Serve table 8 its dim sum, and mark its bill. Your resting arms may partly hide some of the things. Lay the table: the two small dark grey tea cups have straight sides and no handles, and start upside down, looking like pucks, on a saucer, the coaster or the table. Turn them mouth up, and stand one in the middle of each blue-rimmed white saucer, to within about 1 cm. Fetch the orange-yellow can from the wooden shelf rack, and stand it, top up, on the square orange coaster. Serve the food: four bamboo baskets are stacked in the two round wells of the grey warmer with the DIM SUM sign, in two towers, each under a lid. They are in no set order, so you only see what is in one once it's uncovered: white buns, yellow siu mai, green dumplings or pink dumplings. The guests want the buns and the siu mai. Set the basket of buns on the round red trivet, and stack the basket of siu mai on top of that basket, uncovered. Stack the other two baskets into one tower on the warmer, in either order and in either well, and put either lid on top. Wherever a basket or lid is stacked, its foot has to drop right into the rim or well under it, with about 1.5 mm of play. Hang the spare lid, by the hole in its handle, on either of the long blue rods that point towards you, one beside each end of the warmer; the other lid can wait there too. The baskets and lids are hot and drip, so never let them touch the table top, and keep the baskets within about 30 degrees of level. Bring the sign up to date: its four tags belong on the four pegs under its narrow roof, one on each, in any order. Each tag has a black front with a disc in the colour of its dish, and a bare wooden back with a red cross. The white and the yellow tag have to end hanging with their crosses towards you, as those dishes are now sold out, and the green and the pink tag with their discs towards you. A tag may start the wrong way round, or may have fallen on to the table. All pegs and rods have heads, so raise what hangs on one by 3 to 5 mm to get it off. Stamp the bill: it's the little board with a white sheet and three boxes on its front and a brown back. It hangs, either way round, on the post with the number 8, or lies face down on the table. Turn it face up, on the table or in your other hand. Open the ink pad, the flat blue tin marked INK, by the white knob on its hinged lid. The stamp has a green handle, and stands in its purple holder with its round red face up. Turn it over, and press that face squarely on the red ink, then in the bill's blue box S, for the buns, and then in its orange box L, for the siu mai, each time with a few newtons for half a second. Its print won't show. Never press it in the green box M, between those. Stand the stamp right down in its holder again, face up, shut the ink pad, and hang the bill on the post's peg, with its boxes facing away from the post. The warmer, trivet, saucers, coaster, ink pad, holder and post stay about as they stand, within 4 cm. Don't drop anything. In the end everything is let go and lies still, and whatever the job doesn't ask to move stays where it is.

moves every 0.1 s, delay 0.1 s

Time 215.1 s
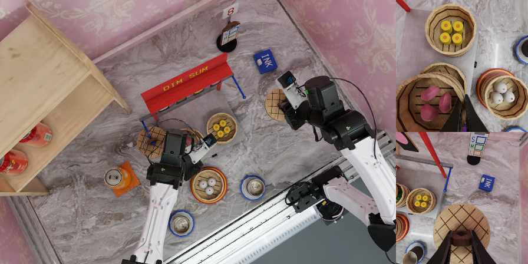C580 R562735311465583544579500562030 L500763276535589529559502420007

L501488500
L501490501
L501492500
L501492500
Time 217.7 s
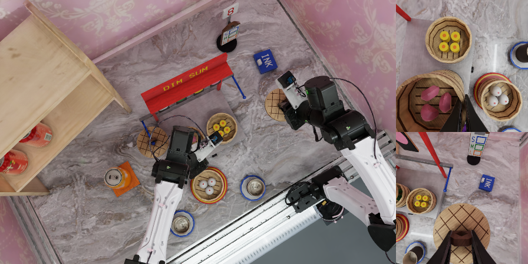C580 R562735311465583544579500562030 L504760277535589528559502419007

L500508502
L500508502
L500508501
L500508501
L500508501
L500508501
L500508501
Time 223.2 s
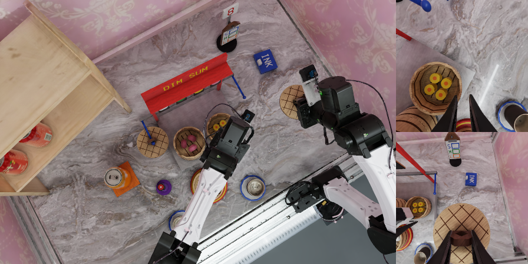C580 R571724310477583551591500541030 L530763290526588539584499445020

R503499500 L497500503
R503499500 L497500502
R503499500 L497500502
R503499500 L497500502
R502499500 L497500502
R501499500 L497500502
R501498500 L497500502
L497500502
L498500501
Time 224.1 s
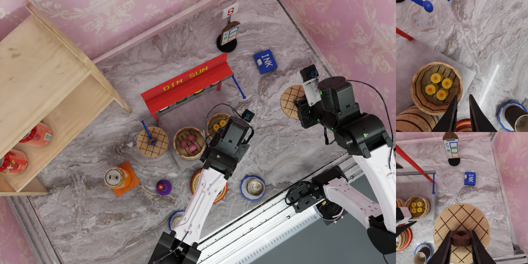C580 R572724310478583551592500540030 L530763290525588539584500446020

hold
hold
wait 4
L502509505500497500500
L504518511500495500500
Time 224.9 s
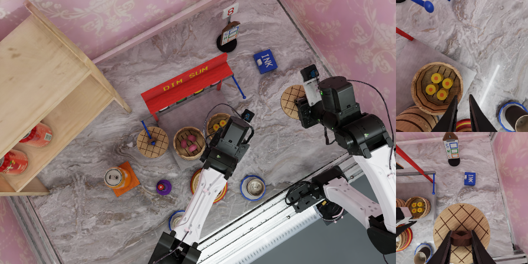C580 R572724310478583551592500540030 L530763290525588540584500446020

L505523513500495500500
L506522513500495500500
L506511512502497500500
L507501512503498499500
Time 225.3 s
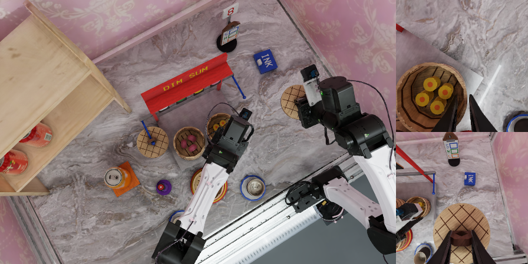C580 R572724310478583552592500540030 L530773293521590538587500451020

L508497511503499498500
L508499509503500498500
L506500506
L505499504
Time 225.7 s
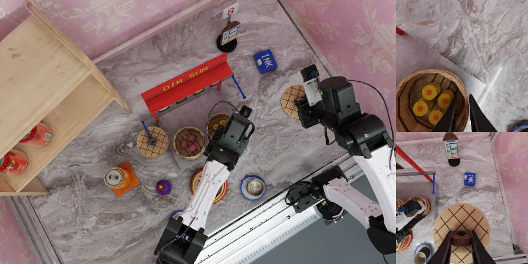C580 R572724310478583552592500540030 L531773295522589540587500452020

L504499502501501500480
L504499501500501500480
L501499501500500501492
L498502499499499501494
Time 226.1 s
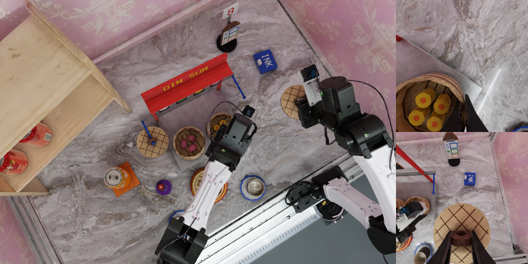C580 R572724310478583552592500540030 L533773295524588541587500450007

L498483497499499501494
L497467495500499501494
L512467478500496501494
L527471462501494500494
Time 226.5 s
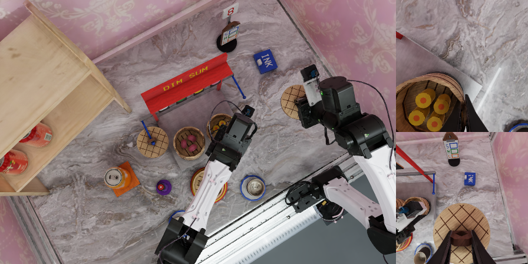C580 R572724310478583552592500540030 L532771294522589540588500452007

L522469443502487499494
L513464432503481498494
L482459436504473499494
L460456445505468499494
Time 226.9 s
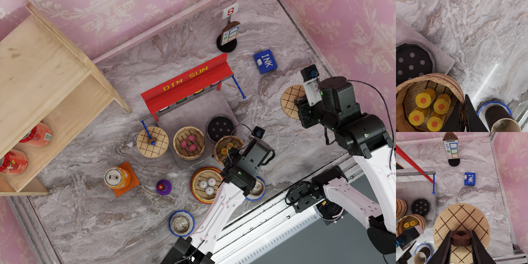C580 R572724310478583552592500540030 L539768271515591538592501461007

L448460453505465499494
L448466455505465499494
L465484469505474499494
L479500481504482500494
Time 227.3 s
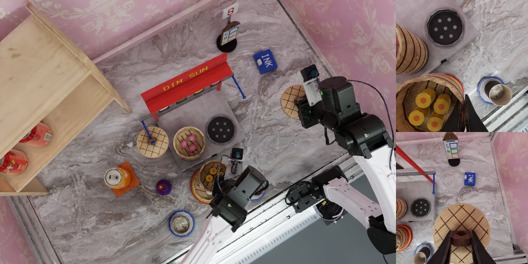C580 R572724310478583552592500540030 L524760257503590544600500492007

L489507493503490500494
L494505499504494500494
L498501502505497500494
L500501503505498500494
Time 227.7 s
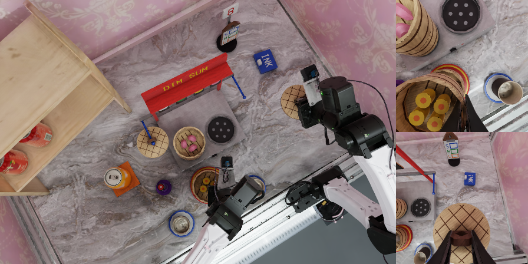C580 R572724310478583552592500540030 L521764255500590544600500500007

L500499502504499500494
L499497502503499501494
L499495502
L499495501
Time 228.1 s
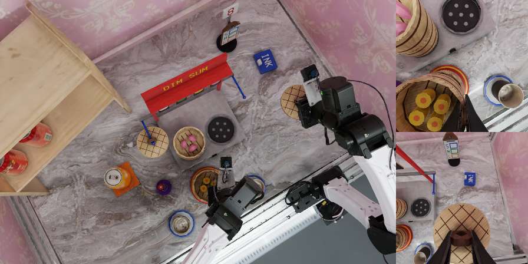C580 R572724310478583552592500540030 L521765255500589545600499501007

L498495501
L498495501
L498495501
L499495501
L498495501
L499495500
L499496500
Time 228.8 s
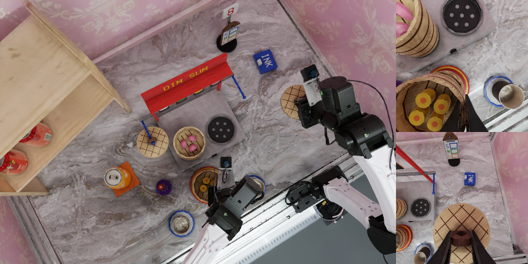C580 R572724310478583552592500540030 L521765256499589545600500502007

L500496500
L499496500
L499496500
L499496500
L499496500
L499496500
L500496500
L500496500
L500496500
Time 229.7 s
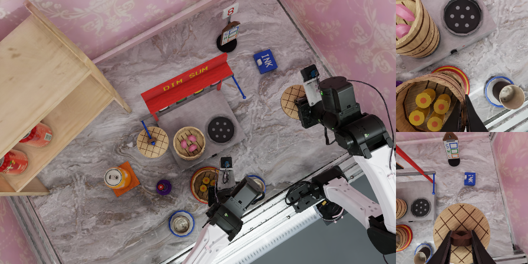C580 R572724310478583552592500540030 L521765256499589546600501502007

L499497500
L500497500
L500497500
L500497500
L500497500
L500503500498503498494
L501509500496505497494
L501512500496506496494
L501515499496506496494
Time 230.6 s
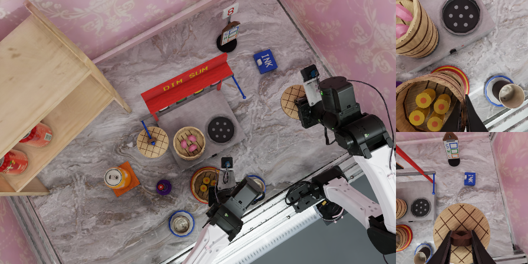C580 R572724310478583552592500540030 L522765256501589545600500499007

L500516499496504497494
L501514499497503498494
L502511501498502498494
L501511500498502499494
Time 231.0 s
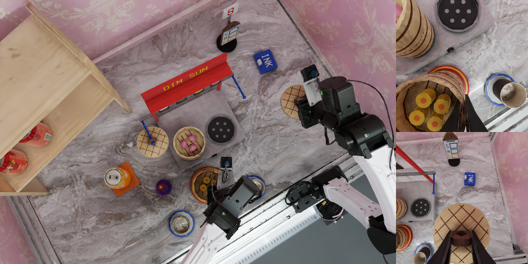C580 R572724310478583552592500540030 L522767256503590544600498497007

L500511499497502499494
L499511499497502499494
L499510499497502499494
L499510499497501499494
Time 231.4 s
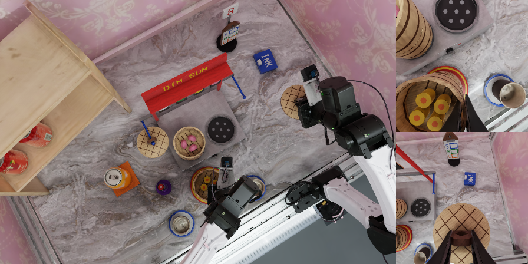C580 R572724310478583552592500540030 L522767256503590544600498497007

L499510499
L499510499
L499510499
L499509499
L498508499
L499505499
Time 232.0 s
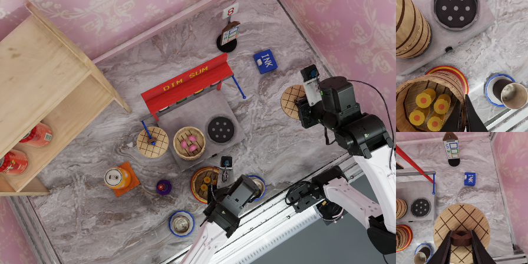C580 R572724310478583552592500540030 L522769255504590543600498497007

L500503500
L500502500
L500503500
L500503500
L499502500
L499502499
L499502499
L499502499
L499502499
L499502500
hold
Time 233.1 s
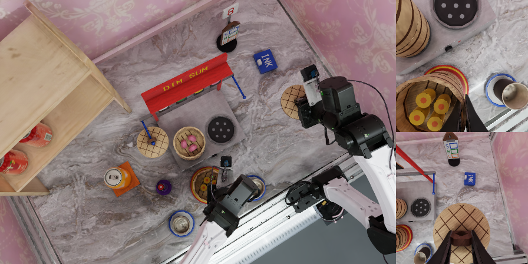C580 R572724310478583552592500540030 L522769255504591542600497496007

hold
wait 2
L500504500500501501494
L500506500500502501494
L500508499
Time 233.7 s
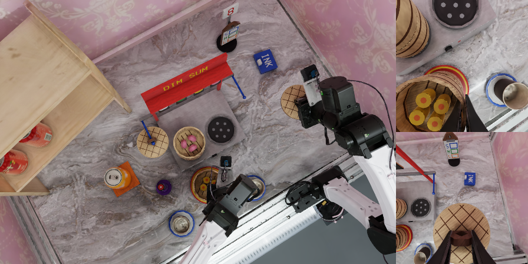C580 R572724310478583552592500540030 L522770255504591542600497495007

L500508500500503501494
L500504500
L500503500
L500502500
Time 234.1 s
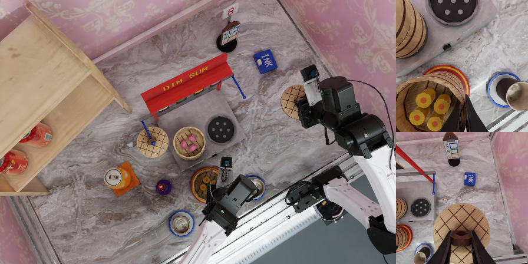C580 R572724310478583552592500540030 L522771255505591542600498493007

L500502500
L500502500
L499502500
L499502500
L499502500
L499502500
L499502500
L499502501500499500514
L499502500500499500514
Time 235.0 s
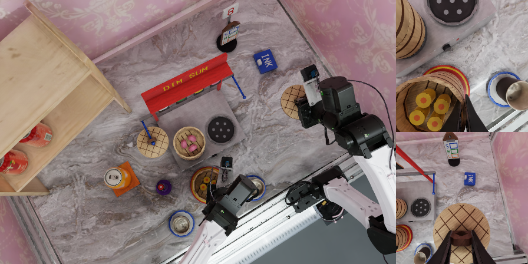C580 R572724310478583552592500540030 L522772255505591542600498492014

L499502500500499500512
hold
R479507495 L500481494501499500500
R458514489499499500490 L500460489503499500500
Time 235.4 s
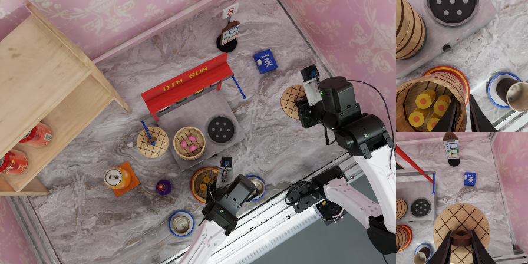C580 R572724310479583552592499539030 L522772255505591542600498493020

R435514483500499501490 L494443485504499500500
R426513483501503502490 L490427486506500499500
R426514484501507502490 L483426488507499500514
R426511485503509504490 L476435488505498502514
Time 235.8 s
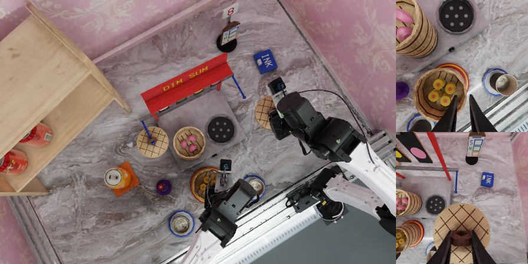C580 R547729301475585547587498550030 L520755253507588547600496493026

R426508486504510505490 L465439485505498503524
R426508486504510505490 L457439483506498504517
R427510484503509503490 L443447480510498503522
R430513482503508501490 L436456479514499503513
